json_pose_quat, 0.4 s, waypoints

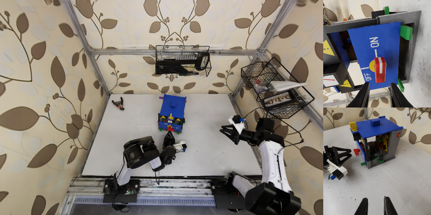R 246 -260 241, 57 70 -43, 77 -63 -1, 20. L 296 28 85, 98 -11 -14, -12 15 -98, 30. Camera -127 70 889, 63 1 -78, 1 -100 -1
{"right": {"position": [0.246, -0.260, 0.241], "rotation": [0.232, -0.766, -0.359, -0.480], "gripper": 0.020}, "left": {"position": [0.296, 0.028, 0.085], "rotation": [0.472, -0.464, 0.594, -0.457], "gripper": 0.030}}

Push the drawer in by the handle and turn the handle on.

{"right": {"gripper": 0.021}, "left": {"position": [0.268, 0.022, 0.079], "rotation": [0.454, -0.474, 0.606, -0.450], "gripper": 0.031}}
